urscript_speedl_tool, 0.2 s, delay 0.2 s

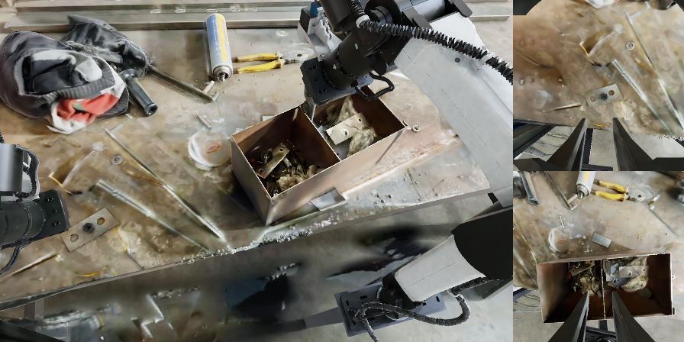R 124 453 392, -17 92 35, 90 0 43, 31. L -337 561 192, -15 91 38, 94 1 34, 36. Camera 700, 3 89 46, 100 -4 0

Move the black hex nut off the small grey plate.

speedl(in_tool([0.061, -0.086, 0.088, 0.03, -0.02, -0.12]), a=5) # right
rq_move(171) # right
speedl(in_tool([-0.067, 0.021, 0.114, 0.05, -0.01, -0.09]), a=5) # left
rq_move(158) # left
